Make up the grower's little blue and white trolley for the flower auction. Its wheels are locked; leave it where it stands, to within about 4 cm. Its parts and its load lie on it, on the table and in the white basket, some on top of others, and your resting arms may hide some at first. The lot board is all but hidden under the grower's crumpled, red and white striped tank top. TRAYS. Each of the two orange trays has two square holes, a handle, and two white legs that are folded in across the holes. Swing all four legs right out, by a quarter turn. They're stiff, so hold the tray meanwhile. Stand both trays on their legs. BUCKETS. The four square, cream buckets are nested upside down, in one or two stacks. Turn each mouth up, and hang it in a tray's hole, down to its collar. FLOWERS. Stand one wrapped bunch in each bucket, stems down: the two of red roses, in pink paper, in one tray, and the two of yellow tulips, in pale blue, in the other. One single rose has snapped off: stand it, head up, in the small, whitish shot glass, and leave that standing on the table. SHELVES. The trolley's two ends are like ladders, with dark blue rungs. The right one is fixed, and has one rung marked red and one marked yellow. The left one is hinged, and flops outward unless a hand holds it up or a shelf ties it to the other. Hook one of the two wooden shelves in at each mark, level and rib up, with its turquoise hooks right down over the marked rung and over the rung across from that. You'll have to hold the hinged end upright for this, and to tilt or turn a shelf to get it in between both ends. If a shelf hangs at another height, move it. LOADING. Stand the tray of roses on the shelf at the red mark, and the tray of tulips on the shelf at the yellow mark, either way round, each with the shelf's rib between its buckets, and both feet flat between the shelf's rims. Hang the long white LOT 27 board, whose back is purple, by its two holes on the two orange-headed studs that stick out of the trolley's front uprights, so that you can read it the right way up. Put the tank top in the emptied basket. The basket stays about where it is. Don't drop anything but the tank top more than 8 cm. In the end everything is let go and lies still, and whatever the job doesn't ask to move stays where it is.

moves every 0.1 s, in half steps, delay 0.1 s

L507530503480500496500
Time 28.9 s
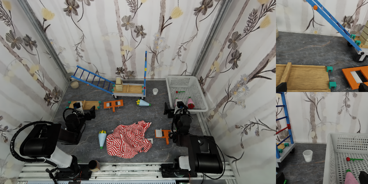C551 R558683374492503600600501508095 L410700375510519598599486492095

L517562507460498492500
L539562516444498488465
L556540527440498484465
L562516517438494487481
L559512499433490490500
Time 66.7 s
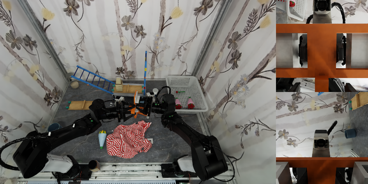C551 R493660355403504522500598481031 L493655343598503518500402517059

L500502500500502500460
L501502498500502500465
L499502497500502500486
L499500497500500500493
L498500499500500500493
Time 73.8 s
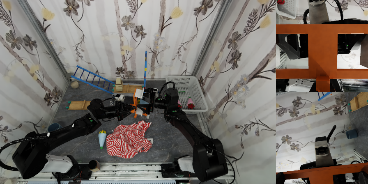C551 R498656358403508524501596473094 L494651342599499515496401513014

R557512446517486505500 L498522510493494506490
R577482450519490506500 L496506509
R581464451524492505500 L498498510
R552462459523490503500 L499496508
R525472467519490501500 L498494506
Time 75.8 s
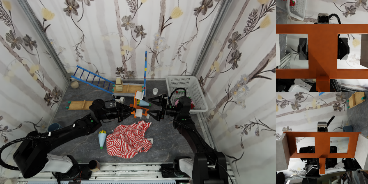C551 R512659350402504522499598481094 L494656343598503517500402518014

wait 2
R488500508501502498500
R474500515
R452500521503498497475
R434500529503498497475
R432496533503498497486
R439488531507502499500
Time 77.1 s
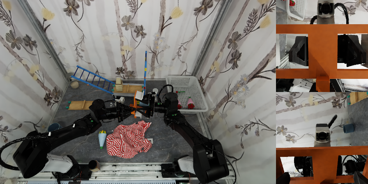C551 R496657353402506517503598480087 L493655343598502518499401517014

R496430520502502501500 L501508498
R498442516507502503500 L502518494493504506490
R498450514514502504500 L502526490490506509490
R500466511517502505500 L503530488489506511490
R501480507519502506500 L503530488490506509490
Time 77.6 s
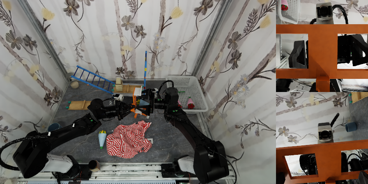C551 R496652354402508516504597476094 L493652344598498520496401513014

R507512499517500505500 L502528490490506509490
R513540490516498504500 L504528491490504509490
R541538480509496504500 L502518494494502504490
R565526473506494502500
R579500476507496503500 L498478510508494492490
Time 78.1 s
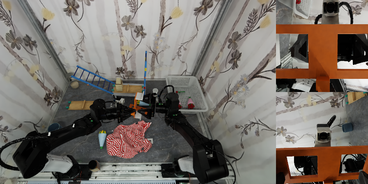C551 R500661353402507517503597477094 L494659342599508515504403522014

R577486476510496502500 L498466514513494490490
R545488480508494501500 L498462514514494488490
R521496487504494500500 L497464512514494488490
R504504491501494498500 L498466510511494489490
R499504491 L499472508508496492490
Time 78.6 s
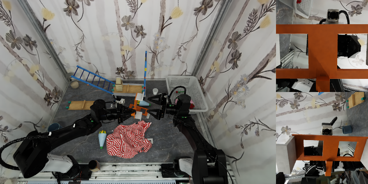C551 R512659351402505520501598482094 L494658342599507515503402521014

R500502494 L500482506504498495490
R500498496 L498486504
R500496496 L499490502
R499494497 L499492502
R499494497 L499492502
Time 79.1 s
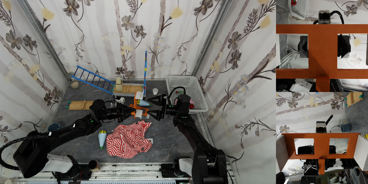C551 R512660350402506518502598481094 L494657342599504517501402518014

R500492500 L499492502
R499492502 L500494500
R499492502
R499494502
hold
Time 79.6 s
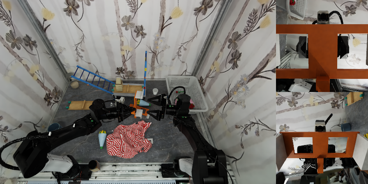C551 R512660350402506518502598481094 L494656343599503517500402518014

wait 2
R516502494497498501500 L500504500499498502490
R530506484493496501500 L499508502
R541504485493498501500 L495528517496490514490
R543500485497498501500 L493548532495482524490
R527500492 L478588563495468550490
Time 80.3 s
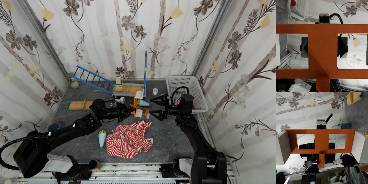C551 R517659350402505518502598481094 L494657343598505518502402519014

R513502495502498501500 L466620588497458570490
R500508494 L444644594499456591490
R500510496 L425666586499458606490
R500510496 L399672560497470618490
R500512494 L380666539494478623490
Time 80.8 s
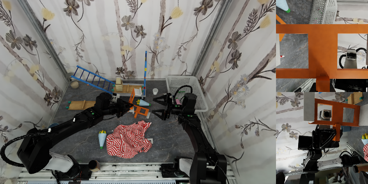C551 R519657349402505519502599484094 L489670359582540540534408521014

R500512494493498501500 L359648515492492629490
R500512496494498500500 L346632497489500632490
R500512496494498500500 L340610479483512629490
R501510498 L336590467478518627490
R500504500 L349572463477522614490
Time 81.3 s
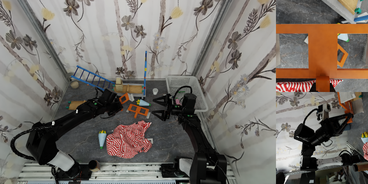C551 R519658349402505518502598482094 L470687365538581545582448523014

L360558466476524605490
L399572473481520577490
R501498503 L433588485487514553490
R500496504 L457604484490510535490
R500496504 L468620483490506524490
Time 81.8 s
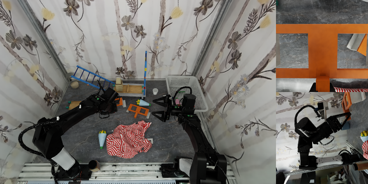C551 R519659348402506517502598481094 L456694365506591540598487516014

R500496504 L471618481490504520490
R501496503 L475608483490502518490
L476590484491502516490
L474578480491500516490
L471566477489500517490
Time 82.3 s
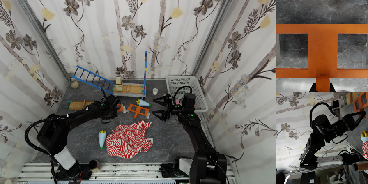C551 R519659349402506517502598481094 L454710364503592538599491514014

L468560474488500519490
L468552472488500519490
L467548471486500518490
L467544469486500518490
L467542469486500518490
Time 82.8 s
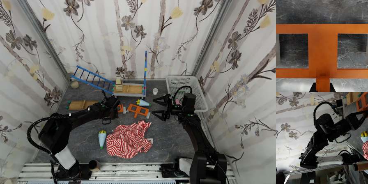C551 R519659349402506517502598481094 L455712364503592538599491514014

L467542469486500518490
L467542471486500518490
L470538473487500516490
L479524478490502513490
L486510488495500507490
L491508490496500505490
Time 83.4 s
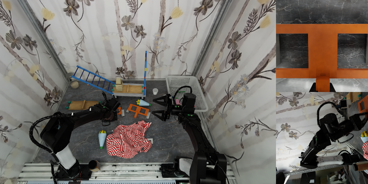C551 R519659349402506517502598481094 L451717362498594535599497514014

L495506491
L497504492
L499504493
L499504493
L498504495
L498504495
L499504493
L498504495
L498504495
L498504495
L498504495
L498504495
L499504493
L496502490495500502516
L494500484494500504516
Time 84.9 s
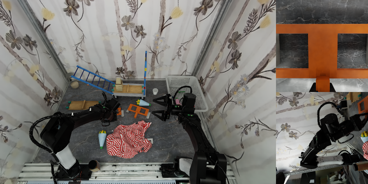C551 R519659349402506517502598481094 L451717361496594534599499514015

L492478473492500503513
L499448476497500501500
L511406485
L524368495512500492500
L546350551533506483540
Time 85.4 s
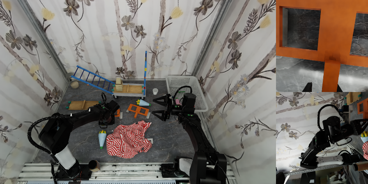C551 R519659349402505517502598481094 L446716354489596524599508513028

L558352595546510478540
L561372636558514481534
L562382660565518484513
L556386677570518488507
L550384681570518492500
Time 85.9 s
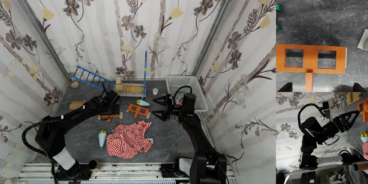C551 R519659349402505517502598481094 L455697368499590544600498507080

L546366686578518495500
L544346687584516496500
L534346683581514497500
L528352678576510499500
L522390652559508499500
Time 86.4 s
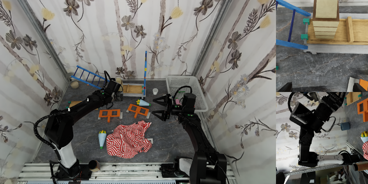C551 R519659349402505517502598481094 L459687396503572570600499496081

L518426624543504496500
L516440582533504494500
L516438556527502492500
L517424542528502490500
L518416540529502488500
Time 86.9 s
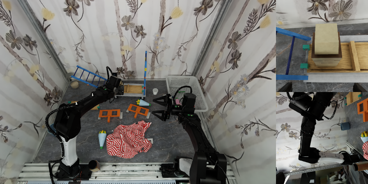C551 R519659349402505517502598481094 L459688409502565576600503494081

L518416540529502488500
L519416538529502488500
L519416538529502488500
L519418538529502488500
L518424536526502489500
L511446526519500491500
L506468516513500495500
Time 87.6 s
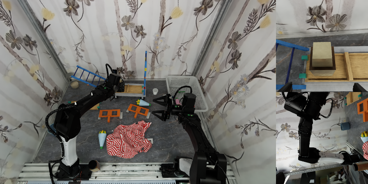C551 R519659349402505517502598481094 L461680413505559581600501493081

L501488507506500496500
L499496502
hold
L499504497
L500504496
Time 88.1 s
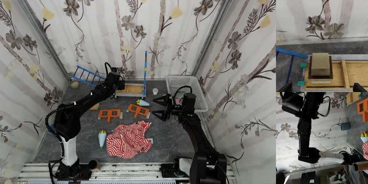C551 R519659349402505517502598481094 L462677415506555583600499493081

L500504496
L500504496
L500504496
L500504496
L500504496
L500504496
L499504497
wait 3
L499506513
L500514526
L500526548
